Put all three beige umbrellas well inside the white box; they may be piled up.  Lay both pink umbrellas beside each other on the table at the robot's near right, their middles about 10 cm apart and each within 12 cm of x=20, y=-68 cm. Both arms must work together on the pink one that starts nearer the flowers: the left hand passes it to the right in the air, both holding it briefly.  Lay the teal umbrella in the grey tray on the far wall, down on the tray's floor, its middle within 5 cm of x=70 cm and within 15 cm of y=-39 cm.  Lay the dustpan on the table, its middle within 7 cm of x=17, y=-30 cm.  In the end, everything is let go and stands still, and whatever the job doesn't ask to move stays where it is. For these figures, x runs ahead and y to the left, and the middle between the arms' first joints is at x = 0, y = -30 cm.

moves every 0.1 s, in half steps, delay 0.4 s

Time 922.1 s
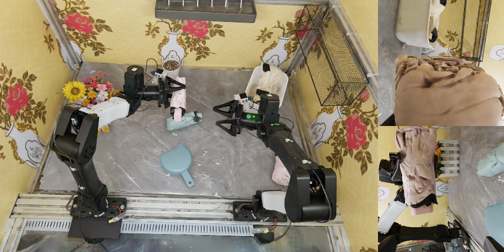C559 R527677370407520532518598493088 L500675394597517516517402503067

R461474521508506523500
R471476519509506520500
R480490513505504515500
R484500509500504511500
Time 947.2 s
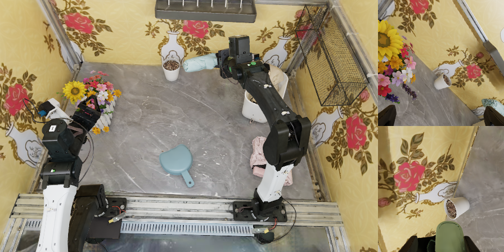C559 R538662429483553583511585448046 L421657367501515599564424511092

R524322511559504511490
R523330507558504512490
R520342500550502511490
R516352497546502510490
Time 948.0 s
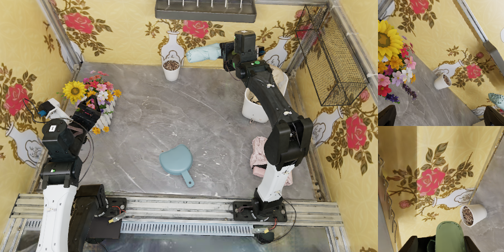C559 R541654433484542589509591459046 L421657367501515599564424511092

R521340498552502510490
R514356492546502510490
R527322501559502511490
R529322501559504511490
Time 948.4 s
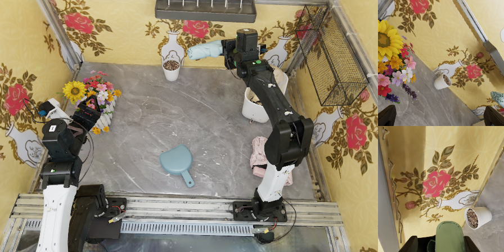C559 R542650435484537591509593464046 L421657367501515599564424511092

R526326500558502512490
R519346494552502510490
R527326501560504509490
R526332500559504509490
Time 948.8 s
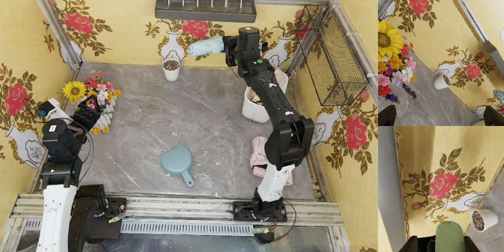C559 R543647436485533593508594468046 L421657367501515599564424511092

R525338498556502508490
R533322505563504510490
R529340502558504508490
R526350500553504507490
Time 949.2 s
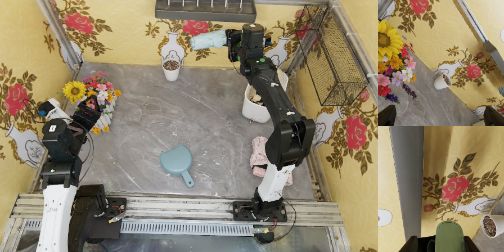C559 R545640438485525596507597475046 L421657367501515599564424511092

R532344503556504508490
R527358501552504508490
R540338511560506509490
R535352500553504507490
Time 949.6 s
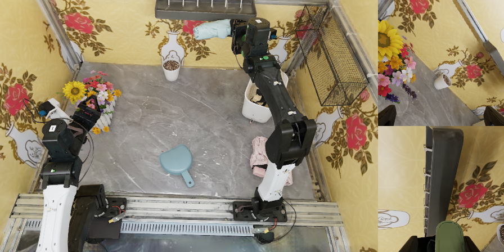C559 R548632440487515598505599486046 L421657367501515599564424511092

R532354499553504505490
R531360495551504506490
R524368490548502505490
R520378485544502505490
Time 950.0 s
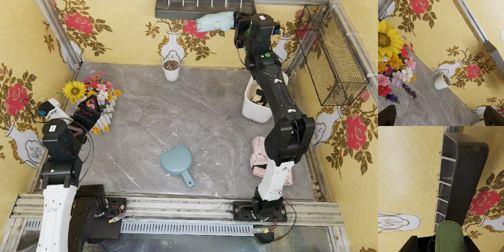C559 R550626444489507599504600494046 L421657367501515599564424511092

R516386478539500505490
R516386476539500505490
R516388476539500505490
R516390476539502505490
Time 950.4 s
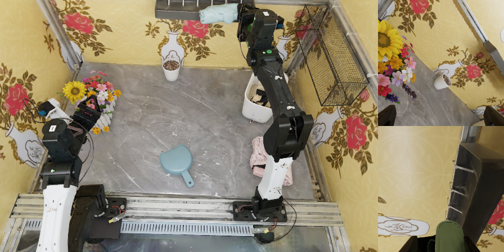C559 R553622447490501600503600500046 L421657367501515599564424511092

R516390476538502503490
R516390478538502503490
R516392478537502504490
R516392478537502506490
